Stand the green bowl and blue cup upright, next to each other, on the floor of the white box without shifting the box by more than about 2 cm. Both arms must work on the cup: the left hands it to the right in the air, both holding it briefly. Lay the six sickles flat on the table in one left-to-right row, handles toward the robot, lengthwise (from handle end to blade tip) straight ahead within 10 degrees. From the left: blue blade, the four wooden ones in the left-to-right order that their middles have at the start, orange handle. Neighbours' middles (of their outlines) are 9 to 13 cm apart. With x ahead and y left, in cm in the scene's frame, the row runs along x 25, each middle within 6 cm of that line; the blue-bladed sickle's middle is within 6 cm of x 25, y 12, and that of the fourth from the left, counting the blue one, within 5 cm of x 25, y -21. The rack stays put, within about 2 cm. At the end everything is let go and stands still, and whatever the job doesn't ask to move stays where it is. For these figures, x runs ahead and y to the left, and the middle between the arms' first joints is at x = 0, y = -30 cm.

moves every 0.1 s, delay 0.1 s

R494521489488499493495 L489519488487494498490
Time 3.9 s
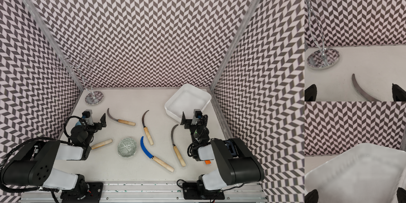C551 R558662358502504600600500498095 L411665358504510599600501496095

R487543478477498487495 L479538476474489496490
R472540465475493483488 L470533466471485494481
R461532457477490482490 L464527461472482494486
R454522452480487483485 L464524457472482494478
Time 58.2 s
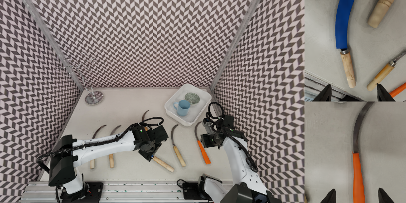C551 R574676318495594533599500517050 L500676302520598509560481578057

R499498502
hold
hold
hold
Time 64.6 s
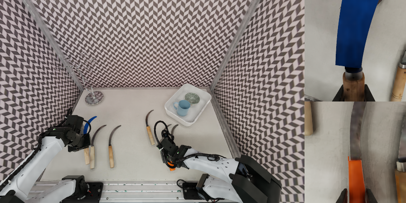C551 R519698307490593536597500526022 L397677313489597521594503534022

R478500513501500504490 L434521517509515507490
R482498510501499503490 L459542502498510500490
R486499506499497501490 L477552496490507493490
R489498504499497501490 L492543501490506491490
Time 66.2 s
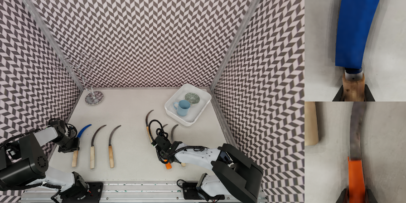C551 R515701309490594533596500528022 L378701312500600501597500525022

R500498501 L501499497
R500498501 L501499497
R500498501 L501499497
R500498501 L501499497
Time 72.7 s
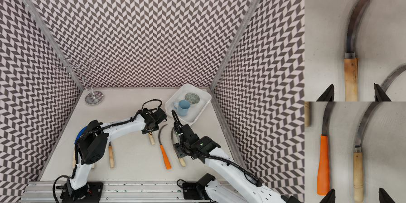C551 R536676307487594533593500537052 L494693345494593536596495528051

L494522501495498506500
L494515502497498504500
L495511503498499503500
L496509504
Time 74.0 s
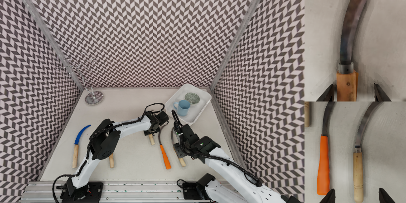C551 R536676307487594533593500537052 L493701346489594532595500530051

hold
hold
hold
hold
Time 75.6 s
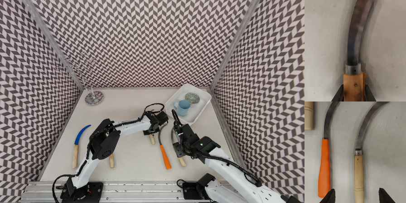C551 R534676311483590540593501537052 L493701346490594533596499530024

R495546514516501509500 L490452483512498482490
R502550502504501502500 L468456462509497485490
R504545499496501498500 L457464451508496487490
R500528503495501497500 L451475443506497489490
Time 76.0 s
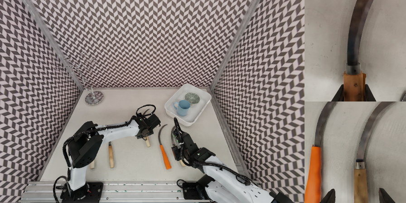C551 R534692311481588544593502536052 L480692335498592540594488531024

R500523502494500496500 L450482441505498491490
R501516499495500497500 L461492454503499494490
R501511500496500498500 L471499465502499496490
R501508498496500498500 L487512482500499501490
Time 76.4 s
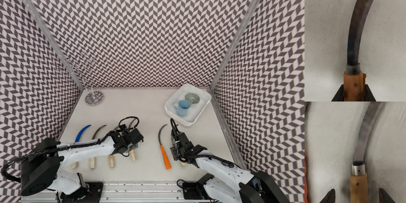C551 R535699311485592537594501535052 L463691316500592539594487530024

R503507496495500497500 L495521491497499505490
R503504496496500498500 L501519499497498505490
R503503496497500498500 L503518501498498505490
R503503496 L503509501498500504490
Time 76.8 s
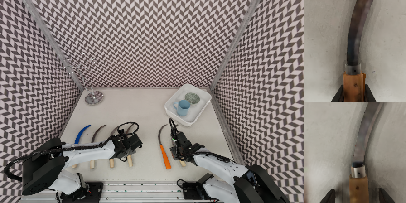C551 R535700311487593535594500535052 L459700312493594534595496530024

R503503496 L503504501498501504490
R503503496 L504500501
R503502496 L502499500
R502502496
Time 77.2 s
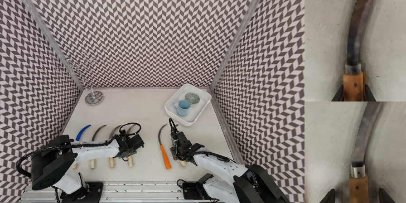C551 R535700310487593534594500535052 L460701313490594533595499530024

R502502497
R501501498 L501499499
hold
hold
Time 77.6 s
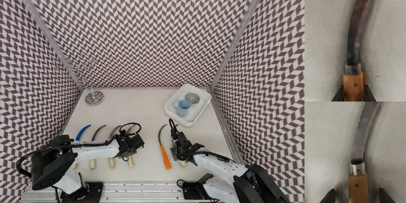C551 R535700310488594533594500535052 L460701313490594533595499530024

hold
hold
hold
hold
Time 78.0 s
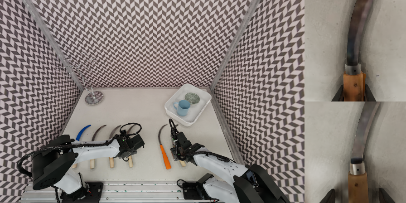C551 R535700310488594533594500535052 L460701312490594532595500530024

hold
hold
R500501500500500500460 L501499501500500500523
R500501500500500500460 L501499501501500500523
R500501500500500500467 L501499501501500499521
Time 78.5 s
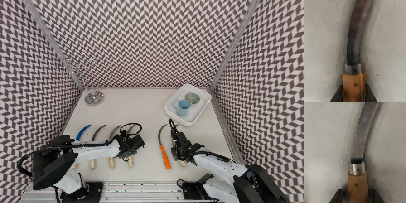C551 R536700310488594533594499535022 L460700313490594532595500530046

R500501500500500500479
R500500500500500500480 L498501500
R500500500500500500480 L498501500
R499496497505499503490 L492491494500502500500
R498491493509497506490 L485481488500505500500
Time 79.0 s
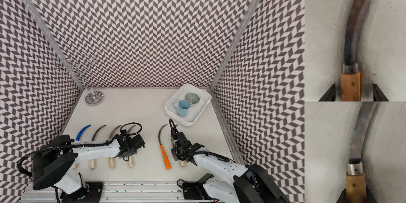C551 R536700310488594533594499535022 L460700312490594533596500529046

R505490483511501507490 L472467482498508500500
R512491476511505506490 L463458478497510501500
R501478487511509507490 L451460478493509503500
R490464500511511508490 L441466478490508506500
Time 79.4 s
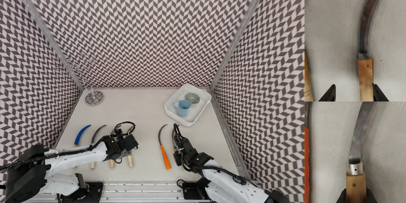C551 R536696304480587545593504535022 L453687309496593536598496522046

R466455513508510508490 L438471481489505508500
R448449521506509509490 L440472482489505507500
R434463520501507506490 L448474486491503505500
R430480515498506503490 L456472492494500502500
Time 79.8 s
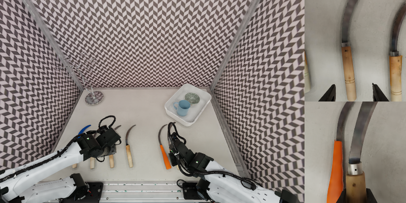C551 R521685305476585546593508535022 L433677307491595530597502523046

R428489513497506502490 L470474501500497499500
R426489514499505504490 L479477508504494497500
R432487518502505506490 L490485506504497497500
R441492518503504506490 L498491504502499498500
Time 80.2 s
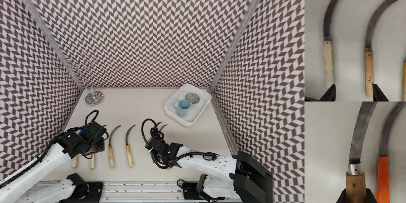C551 R498686307478590539593508535022 L424671308489594532595502530046

R464509513501504501490 L502494502
R479522509499503496490 L503494502
R491525507499503494490 L503494502
R493522506500502494490 L503494502
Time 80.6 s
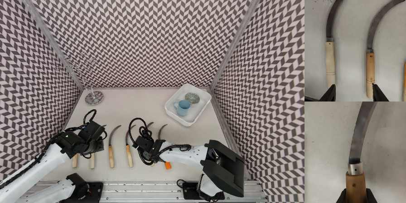C551 R491694308484592535594504533022 L424670308489594532596502529046

R493512506501502497490 L502496502
R491506507502502499490 L502498500
R490503506502500500490
R489502504501498500490
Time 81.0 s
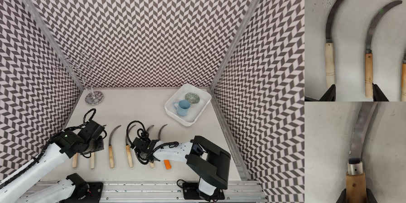C551 R491700308489594532594500533022 L424669308489594533596501529046

R491499503
R492498502
R494498501
R494498501
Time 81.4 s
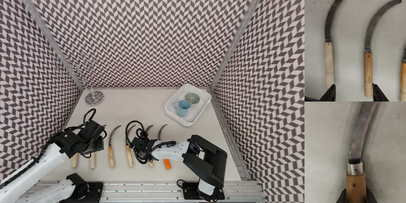C551 R490700309489594532594500533022 L424669308490594533596500529046

R495497501
R495498500
R495498500
R496498501
R498498501
R499498501
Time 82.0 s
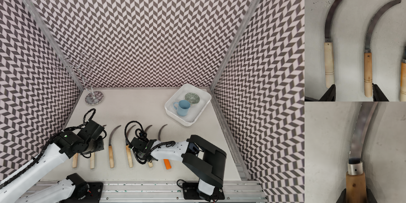C551 R488700309488594532594500535022 L424669308490594533596500529046

R500498501
R500498501
R500498501
R500498501
R500498501
R500499501
R500499501
R500498501
R500499501
R500499501501500500525
R500499501501500500525
R500499501501500500521
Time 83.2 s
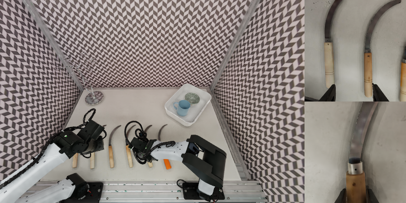C551 R488700309488594533594500535045 L424669308490594533596500529046

hold
hold
hold
R508490494499498500500
R515480489499496500500
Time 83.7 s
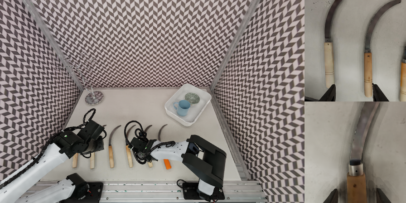C551 R488699310488593533594500535045 L424669308490594533596500529046

R532469483497493498500
R548467476495491495500
R565472474491491492500
R575478474489492489500
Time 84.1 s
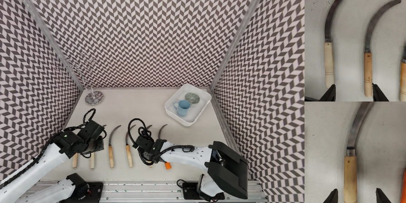C551 R496685306482592535591503541045 L424669308490594533596500529046

R578482477488494489500
R575482477489495489500
R566483482491497492500
R557484487493499495500
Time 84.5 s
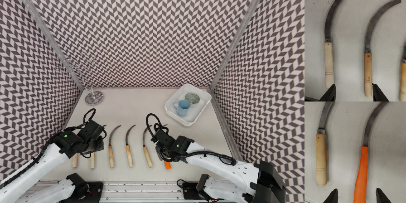C551 R518673304485593533591501541045 L424669308490594533596500529046

R542488495496503497500
R530491501499505499500
R515497500498503499500
R506500499
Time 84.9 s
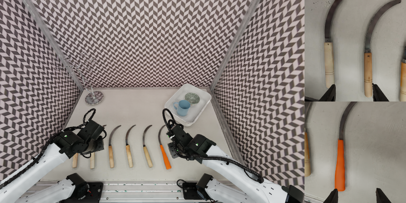C551 R529668306487593535594500535045 L424669308490594533596500529046

R502502498
R501502498
R501502498
R500502498
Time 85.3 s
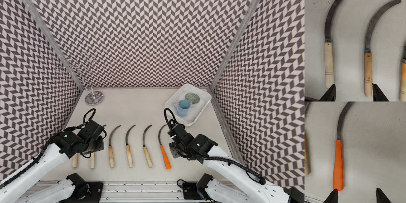C551 R529668305488593535594499535045 L424669308490594533596500529046

R499502498
R499502498
R500502499
R500501499
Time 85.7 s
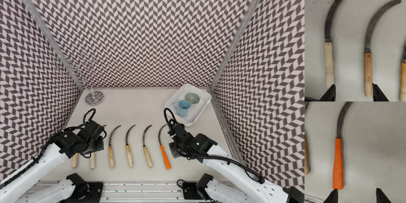C551 R529668305488594533594500535045 L424669308490594533596500529046

hold
hold
hold
hold
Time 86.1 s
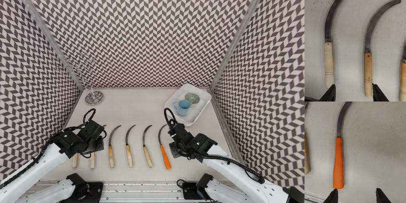C551 R529668305488594533594500535045 L424669308490594533596500529046

hold
hold
hold
hold
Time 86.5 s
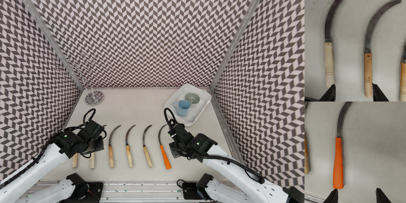C551 R529668305488594533594500535045 L424669308490594533596500529046

hold
hold
hold
hold
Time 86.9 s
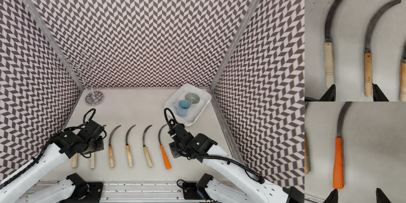C551 R529668305488594533594500535045 L424669308490594533596500529046

hold
hold
hold
hold
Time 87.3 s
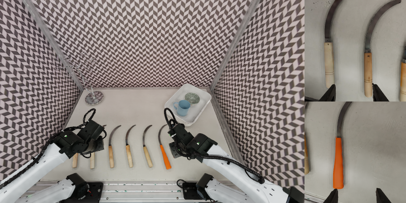C551 R529668305488594533594500535045 L424669308490594533596500529046

done
